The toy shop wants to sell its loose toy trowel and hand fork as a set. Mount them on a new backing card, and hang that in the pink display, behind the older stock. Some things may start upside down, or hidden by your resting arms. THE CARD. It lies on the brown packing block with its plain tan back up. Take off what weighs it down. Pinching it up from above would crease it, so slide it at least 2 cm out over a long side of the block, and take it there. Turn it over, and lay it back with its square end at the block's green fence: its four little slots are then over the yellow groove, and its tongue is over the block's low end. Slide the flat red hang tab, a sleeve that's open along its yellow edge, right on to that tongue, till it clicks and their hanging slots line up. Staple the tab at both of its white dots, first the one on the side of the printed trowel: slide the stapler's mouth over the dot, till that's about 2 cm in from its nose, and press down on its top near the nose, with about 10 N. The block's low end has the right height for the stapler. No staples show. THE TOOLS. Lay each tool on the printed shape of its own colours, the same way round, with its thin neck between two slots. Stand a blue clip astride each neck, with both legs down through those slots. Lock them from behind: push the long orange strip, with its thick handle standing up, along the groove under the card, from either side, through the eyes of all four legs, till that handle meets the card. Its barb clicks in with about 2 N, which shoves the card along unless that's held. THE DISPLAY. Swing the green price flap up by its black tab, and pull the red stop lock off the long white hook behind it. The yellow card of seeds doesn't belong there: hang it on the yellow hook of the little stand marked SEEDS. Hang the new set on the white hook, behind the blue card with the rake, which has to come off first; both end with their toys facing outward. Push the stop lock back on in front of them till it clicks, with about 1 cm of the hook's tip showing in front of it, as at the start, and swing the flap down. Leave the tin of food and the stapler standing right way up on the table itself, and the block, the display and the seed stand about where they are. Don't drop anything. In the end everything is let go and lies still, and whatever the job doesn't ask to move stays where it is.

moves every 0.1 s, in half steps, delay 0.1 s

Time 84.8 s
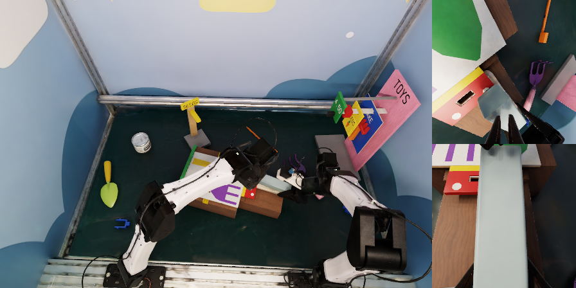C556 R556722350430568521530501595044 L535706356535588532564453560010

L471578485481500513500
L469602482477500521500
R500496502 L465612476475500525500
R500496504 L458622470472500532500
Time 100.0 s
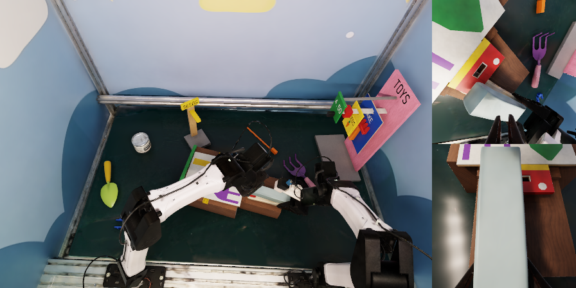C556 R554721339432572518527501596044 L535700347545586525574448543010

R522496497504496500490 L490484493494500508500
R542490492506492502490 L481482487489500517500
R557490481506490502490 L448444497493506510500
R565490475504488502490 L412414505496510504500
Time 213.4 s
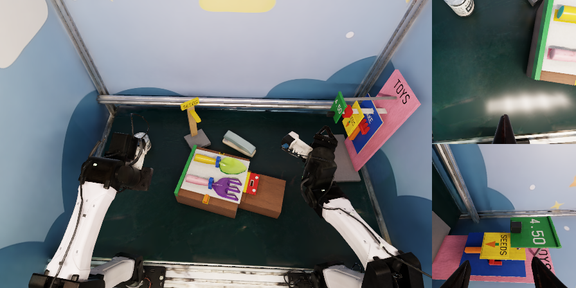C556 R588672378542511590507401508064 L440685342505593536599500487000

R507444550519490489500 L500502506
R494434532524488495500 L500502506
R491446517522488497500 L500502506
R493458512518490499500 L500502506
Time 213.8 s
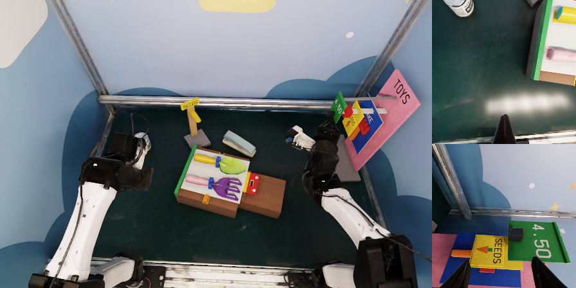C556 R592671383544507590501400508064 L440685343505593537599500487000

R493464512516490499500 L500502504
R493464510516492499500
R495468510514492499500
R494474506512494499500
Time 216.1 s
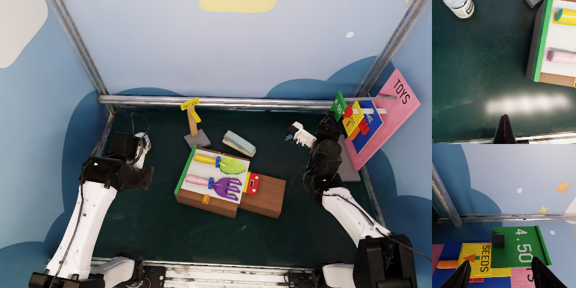C556 R591666385539500592499400500060 L440685343505593537599500487000

R520506539498500502489
R520508545
R514506541
R510502540
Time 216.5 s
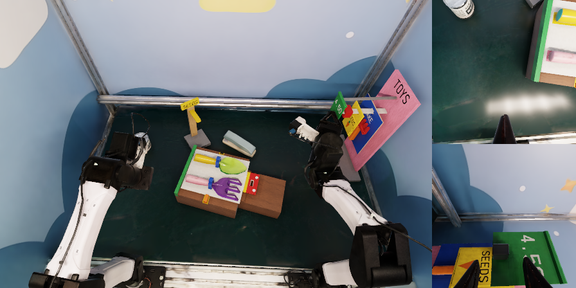C556 R595666391542501591499400501045 L440685343505593537599500487000

R501500526
R497498514
R494498504
R494498502
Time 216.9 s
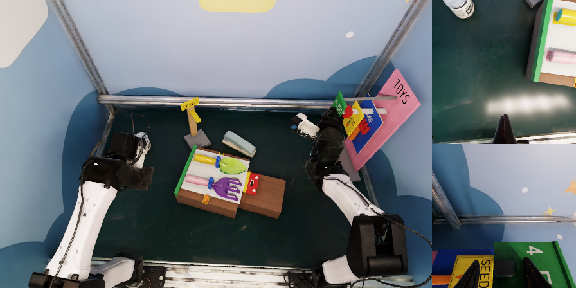C556 R596667395541501591499400502045 L440685343505593537599500487000

R496498502
R496498502
hold
hold
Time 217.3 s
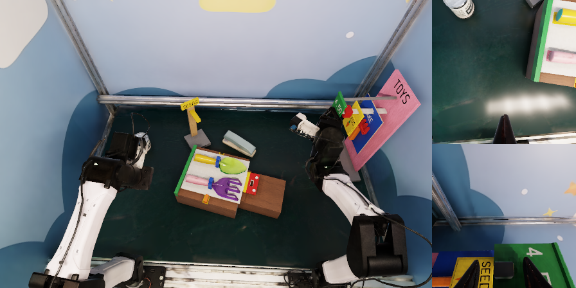C556 R596667395540501592500400502045 L440685343505593537599500487000

hold
hold
R502498500502502500468
R502498500502502500468
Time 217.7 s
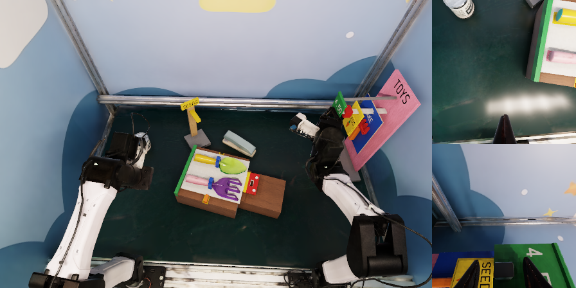C556 R596667395539501592501400501038 L440685343505593537599500487000

R502498500500502500483
hold
R502502498500502500495
R502502498500502500495
R491508490495504522505
R483516483490506545500
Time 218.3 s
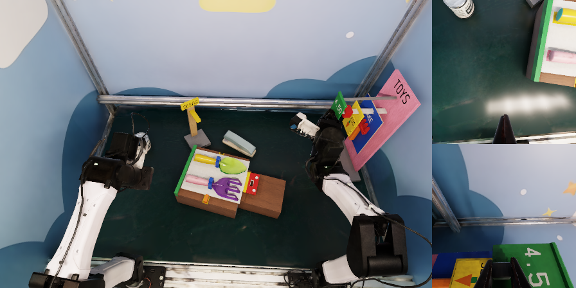C556 R595666395539501592501400501018 L440685343505593537599500487000

R475516481489506565500
R473516477488508575500
R469512478488504575500
R465508478488502573500
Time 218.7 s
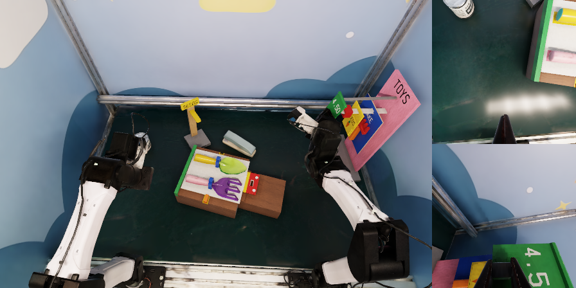C556 R591665395538512592528404501018 L440685343505593537599500487000

R467504478488502571500
R465500476488500573500
R471508481484502571500
R475516485482502571500
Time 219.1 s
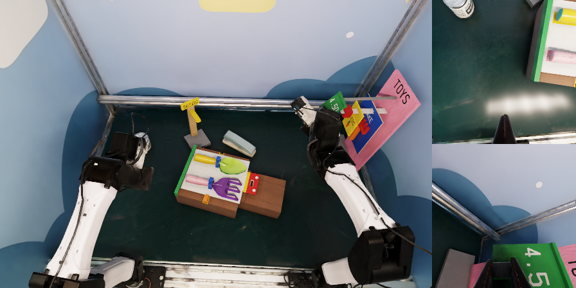C556 R586661395531525592559419502018 L440685343505593537599500487000

R475512487482502569500
R473508487484500569500
R475504487484500569500
R475500487484498571500
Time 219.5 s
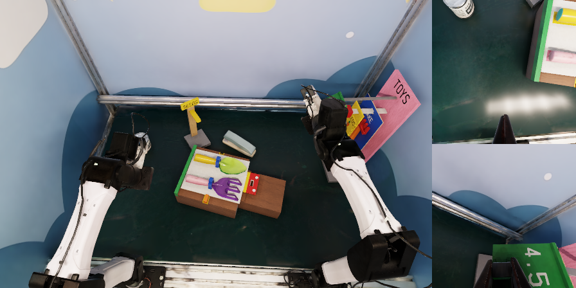C556 R583657395520535591583444503018 L440685343505593537599500487000

R477496487484498571500
R477494487484498571500
R479492489486496569500
R481488489486496569500
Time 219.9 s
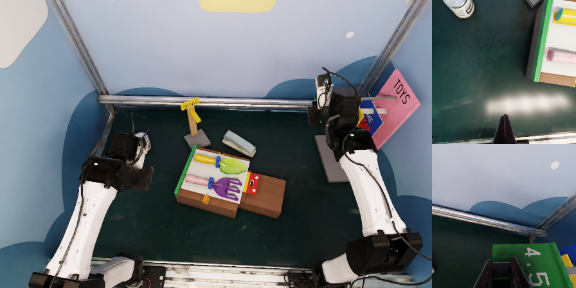C556 R581651395507541591597476504018 L440685343505593537599500487000

R492480492491496563500
R502472498495498554500
R506474500496498546500
R508474500498498540500
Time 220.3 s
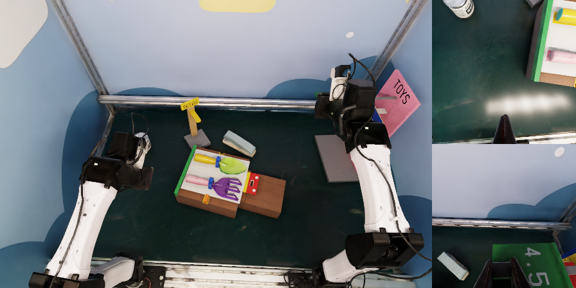C556 R582646395494543590600507504018 L440685343505593537599500487000

R506484500499500526500
R502490500501500512500
R502496500
R502496500
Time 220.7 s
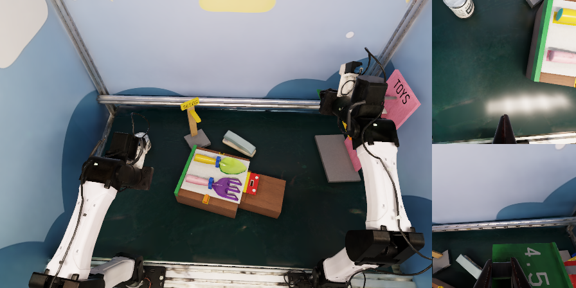C556 R583643395488542590598520504018 L440685343505593537599500487000

R502496500
R502496500
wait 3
R502498500502500500528
R502498500502500500528
R500498500500500500516
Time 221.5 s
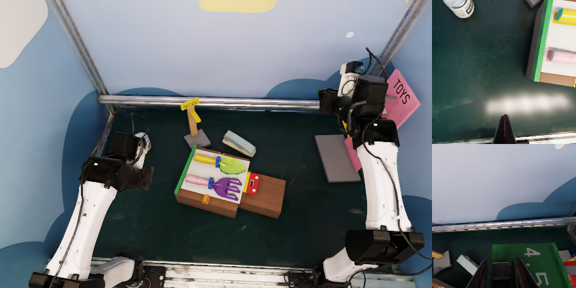C556 R583643395488542590598521504036 L440685343505593537599500487000

hold
R496502498
R496508500
R498502470496498498500
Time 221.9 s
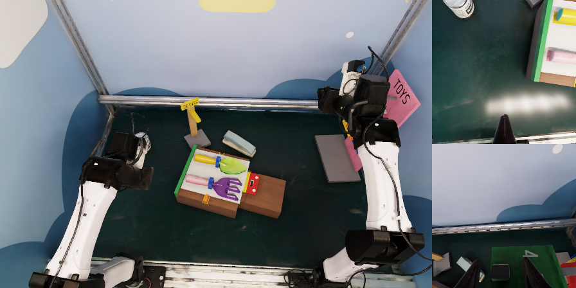C556 R583642395488540591598521503045 L440685343505593537599500487000

R503494440496498496500
R517502401494504460500
R529508368492510424500
R533514370494514394515
R532520388496518380515
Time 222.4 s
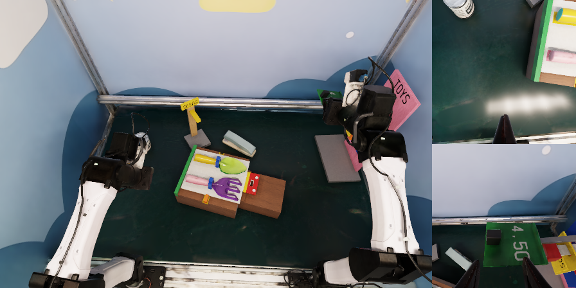C556 R586641382498543590600503501048 L440685343505593537599500487000

R532534426496516378509
R538536456496516378500
R539526480500516382500
R535514488504514384500
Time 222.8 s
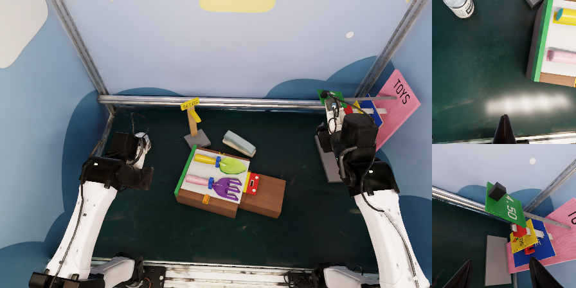C556 R586648369523539589586449500059 L440685343505593537599500487000

R534500498510510383500
R534488506514508385500
R551494523512512393500
R564504537511518401500
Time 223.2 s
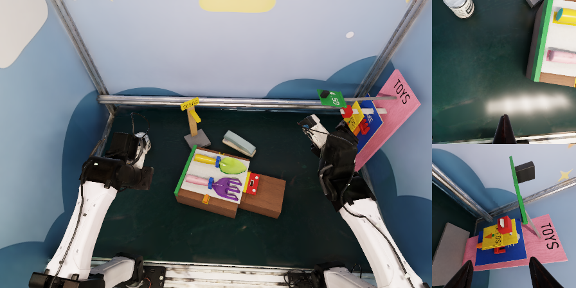C556 R590656370540521589546411501059 L440685343505593537599500487000

R569530550502514422500
R567560561491510438500
R551528559494504462500
R535488558505498480500
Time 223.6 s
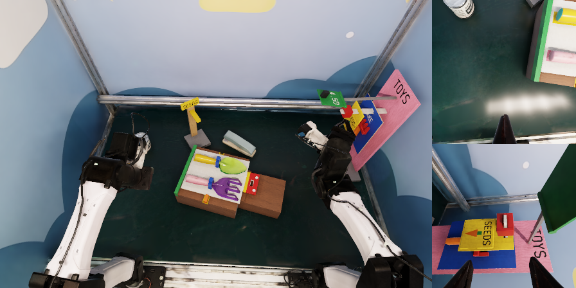C556 R601666379551509585511401504059 L440685343505593537599500487000

R514464537509496489500
R503454520514496493500
R496466504510496495500
R498484500506496496500
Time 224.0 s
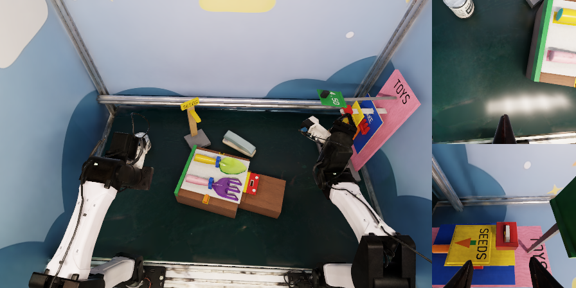C556 R604665385552505585505400503059 L440685343505593537599500487000

R498488500
R498490500
R500494500
R502496498
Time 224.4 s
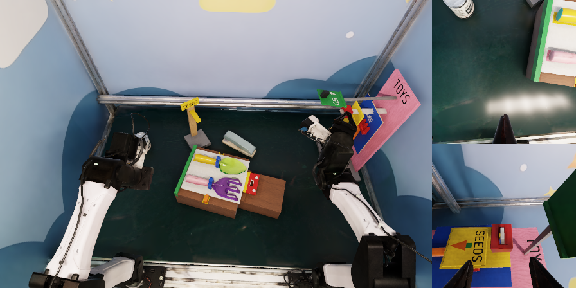C556 R604664385551503586504400501059 L440685343505593537599500487000

hold
hold
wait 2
R511502515
R522502533
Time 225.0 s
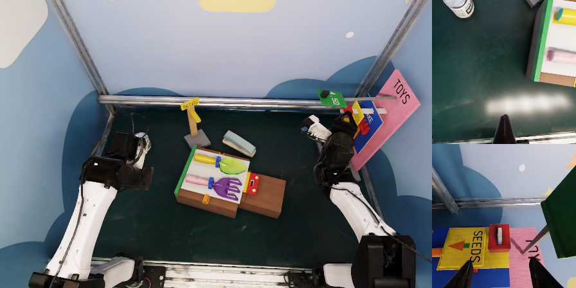C556 R604663386550502586503400501059 L440685343505593537599500487000

R529502549
R529502559
R514500543
R505496526
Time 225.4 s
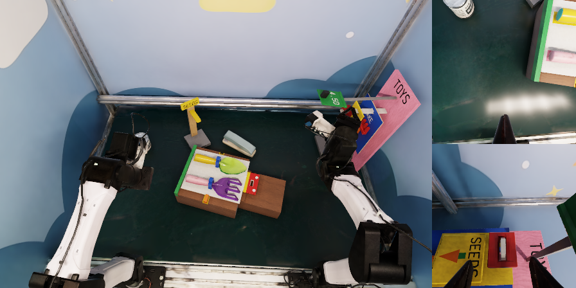C556 R609664391551503586503400501059 L440685343505593537599500487000

R497494512
R497492510
R498494508
R498494508
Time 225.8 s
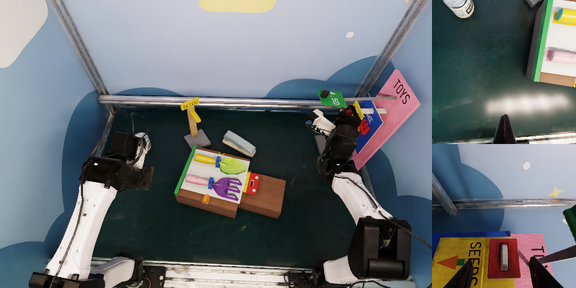C556 R609664393551503586503400501059 L440685343505593537599500487000

R498498508
R500502506
R500504504
hold
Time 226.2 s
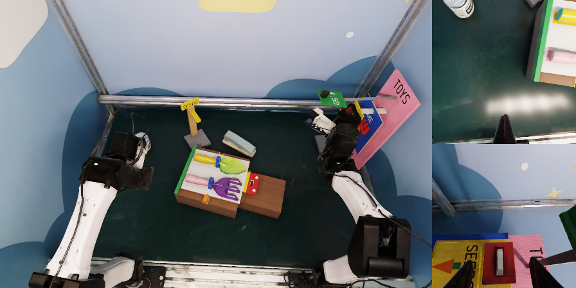C556 R609663394550502586503400501059 L440685343505593537599500487000

hold
hold
R500500500500500500460
R500500500500500500460
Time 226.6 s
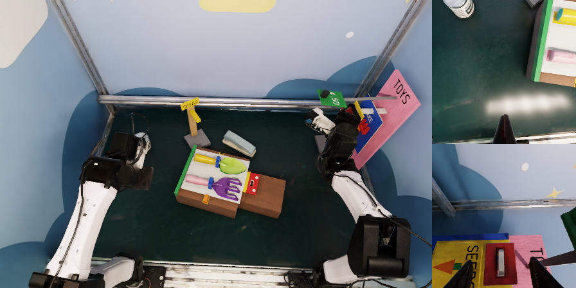C556 R609663394550502586503400501050 L440685343505593537599500487000

R500500500500500500476
R500500500500500500490
R500500500500500500490
R500500500500500500490
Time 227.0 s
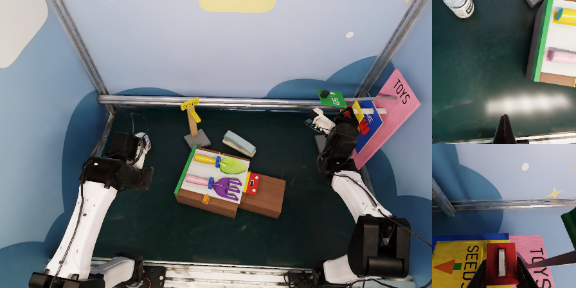C556 R609663394550502586503400501028 L440685343505593537599500487000

R484486493504502502490
R467474486506504502490
R459480484504504502490
R453484484502504502490
R453486484502502504490
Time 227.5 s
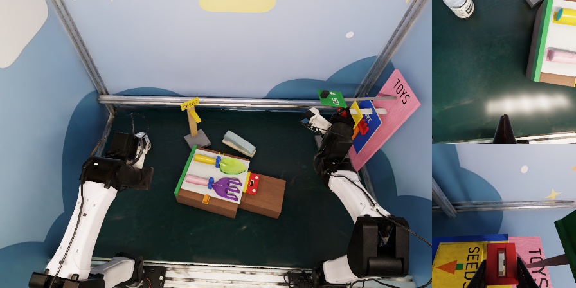C556 R605663394551502586503400501028 L440685343505593537599500487000

R455488484504504506490
R463542484501506528490
R471594483497510548490
R487636479500516578490
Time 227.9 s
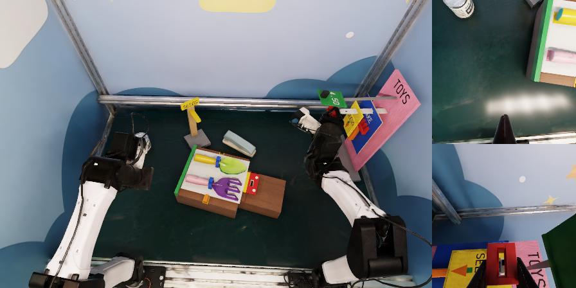C556 R597664394549503587509400498028 L440685343505593537599500487000

R495668474503522598490
R491682478504520610490
R487678481508516614490
R479674481506512614490
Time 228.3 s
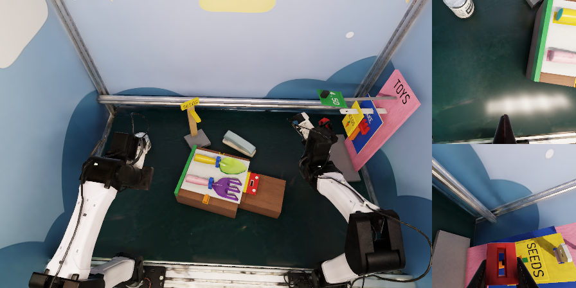C556 R596683392550522584551414492028 L440685343505593537599500487000

R473674481504510612490
R473664485506508612490
R473654487508508612490
R483646483507510598490
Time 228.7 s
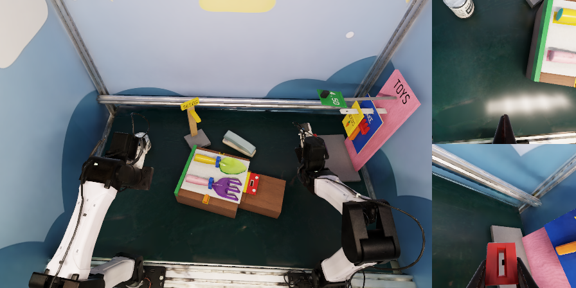C556 R592706392535542584587452488028 L440685343505593537599500487000

R491634482504512584490
R495614482503510566490
R495594486505508552490
R492568494506504534490
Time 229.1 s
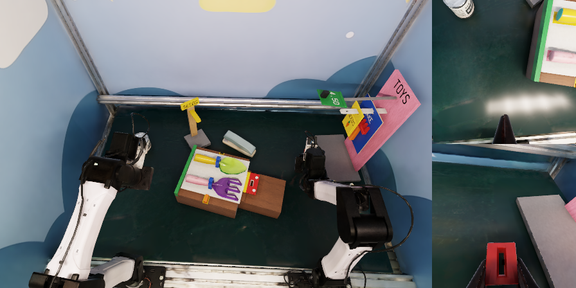C556 R592728389522554581598488481028 L440685343505593537599500487000

R492552504507502520490
R494530502507500510490
R498516496504502504490
R502504492
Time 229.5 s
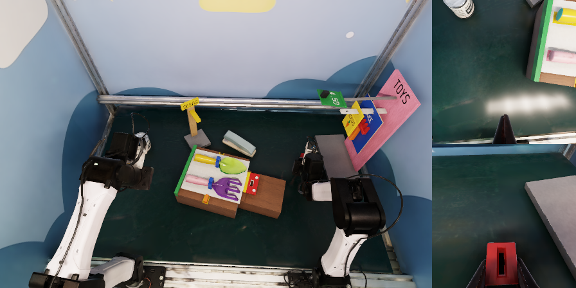C556 R591736391517554582598499481028 L440685343505593537599500487000

R501506490
R501510486
R501512486
R501514486
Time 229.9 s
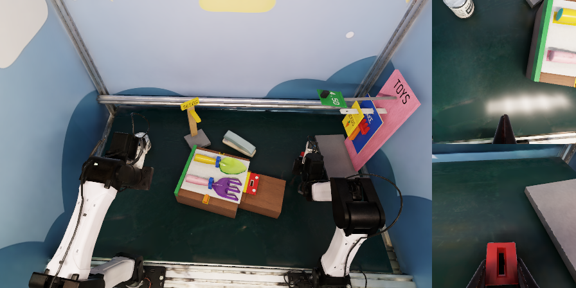C556 R591735391517552584598500480028 L440685343505593537599500487000

R501510490
R500504494
hold
hold
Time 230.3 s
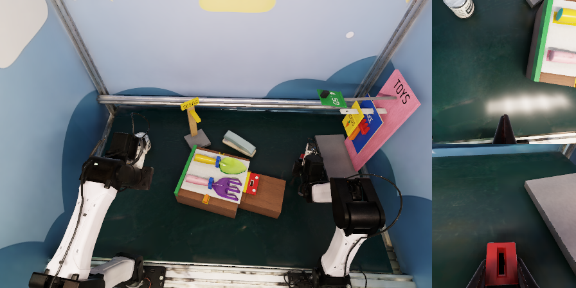C556 R591736390517553583598500480028 L440685343505593537599500487000

R502506500
R502510500
R502516500
R500524498
R500522498
R500514498
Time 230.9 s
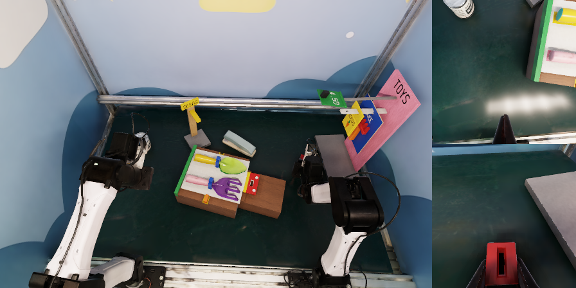C556 R591738390517553583598500480028 L440685343505593537599500487000

R500506500
hold
R502506500
R502506500
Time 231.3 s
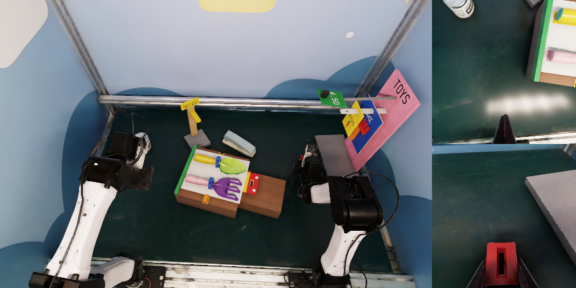C556 R591738390517553583598500480028 L440685343505593537599500487000

R500506498
R500506498
hold
hold
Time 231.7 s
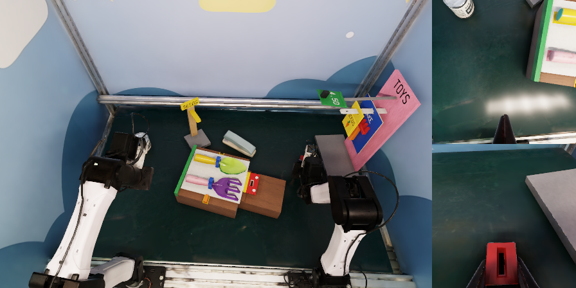C556 R591739389517553583598500480028 L440685343505593537599500487000

hold
hold
hold
R502500500500500500523
R500500500500500500523
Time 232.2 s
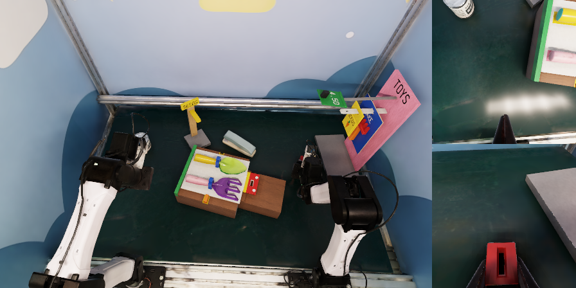C556 R591739389517553583598500480031 L440685343505593537599500487000

R500500500500500500516
hold
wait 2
R500466504
R500430506
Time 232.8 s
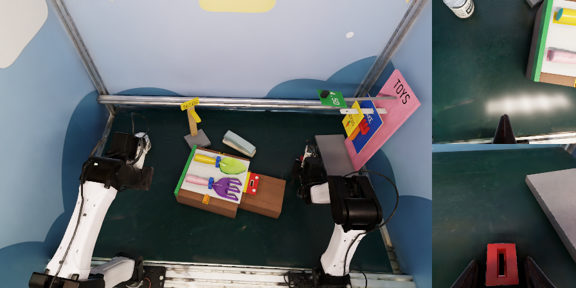C556 R591739389517553583598500480049 L440685343505593537599500487000

R508384500502492498500
R518342497510486497500
R529330482514476497500
R532344466512468497500
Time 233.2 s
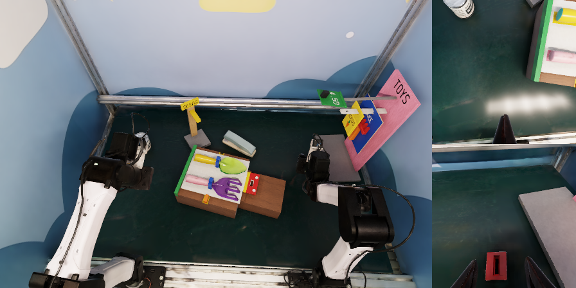C556 R594723389516550585598500481049 L440685343505593537599500487000

R530360452508464500485
R523364451508462500484
R521354451512462501491
R519346451516462501500
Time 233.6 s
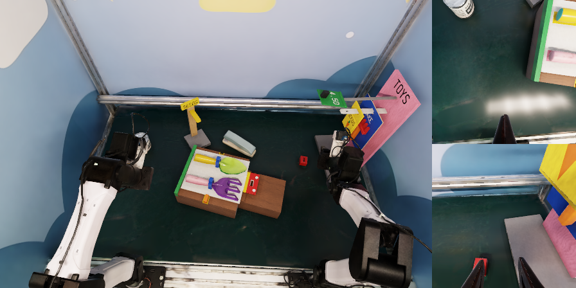C556 R604700382509542590600500490035 L440685343505593537599500487000

R532334452520470497500
R542324456524476493500
R543350472520480495500
R535380486516482497500
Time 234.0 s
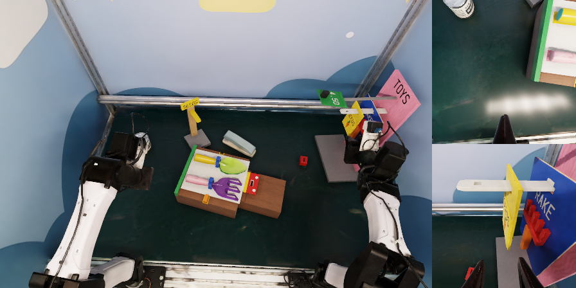C556 R616674377504530595600499496034 L440685343505593537599500487000

R509448512506482502500
R488504535496484506500
R481526529492488506500
R481508517498490504500
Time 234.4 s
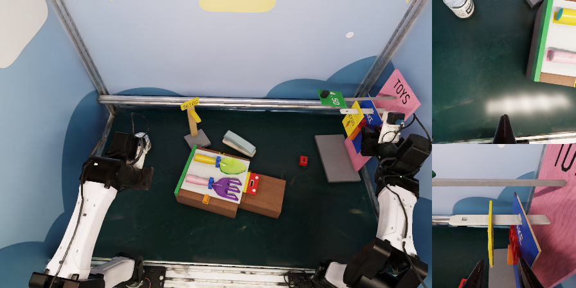C556 R621667379501526596600499500034 L440685343505593537599500487000

R482480503504492500500
R484472499506494500500
R484472499506494500500
R484472499506494500500
R486472499506494500500
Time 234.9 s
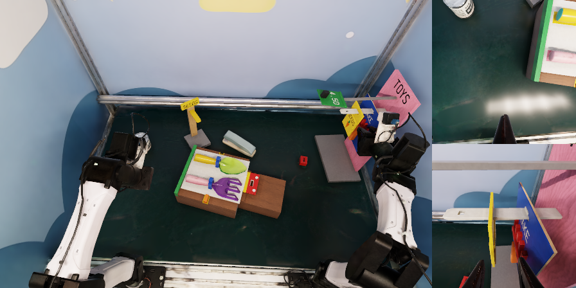C556 R621670380499529596600500501034 L440685343505593537599500487000

R488474499506494498500
R492478496
R494486496
R498492498
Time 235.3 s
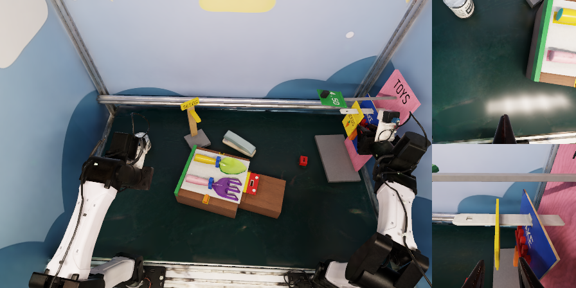C556 R619667380497526596600500503034 L440685343505593537599500487000

R500498500
hold
R500506500
R500506500
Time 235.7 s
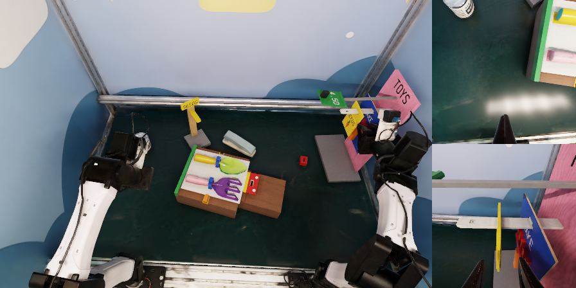C556 R619665380496525597600500504034 L440685343505593537599500487000

R502506500
R502506500
R502506500
R502506500
R502506500
R502506500
R502506500
R502506500
R502506500
R502504500
R499510520498500502500
R496516540498500504500
R497520556498500506500
R499516564500502506500
R506502544504504504500
R509486526506506502500
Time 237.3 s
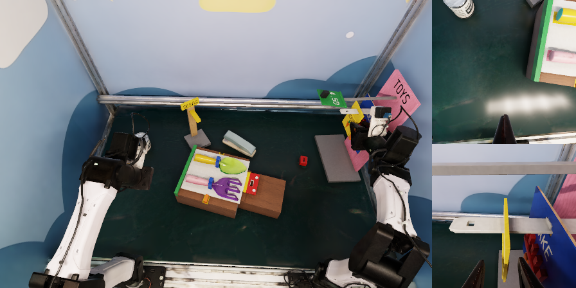C556 R617671387493529595600503506034 L440685343505593537599500487000

R511480513508506500500
R511478511508504500500
R509482510508504500500
R507484510506504500500
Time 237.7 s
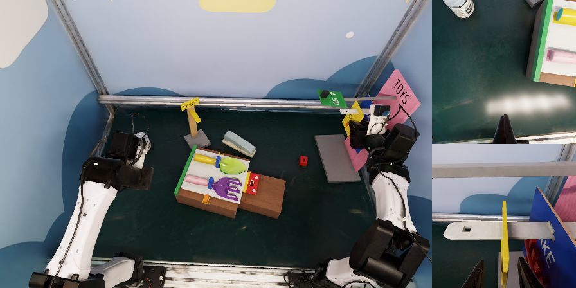C556 R617671388494529596600503506034 L440685343505593537599500487000

R507488510506504500500
R504494508
R502500504
hold
